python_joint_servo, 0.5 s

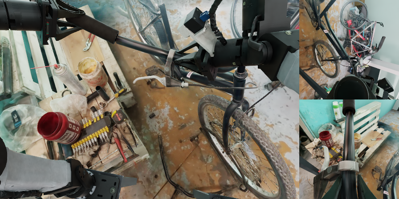R joints 16 92 69 -28 -52 -45, 337 3 455, 15 87 -48, 99 -17 0, 25. L joints 25 92 88 -62 52 -29, 373 261 518, 57 -61 -55, 37 -42 83, 35. Camera 58 2 827, 38 14 -91, 18 -98 -8
right.servo_j([0.272, 1.601, 1.201, -0.493, -0.913, -0.783])
right.gripper.move(0.025)
left.servo_j([0.443, 1.602, 1.544, -1.083, 0.915, -0.506])
left.gripper.move(0.035)

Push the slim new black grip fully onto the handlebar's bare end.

right.gripper.move(0.000)
left.servo_j([0.423, 1.564, 1.462, -0.998, 0.889, -0.545])
left.gripper.move(0.000)
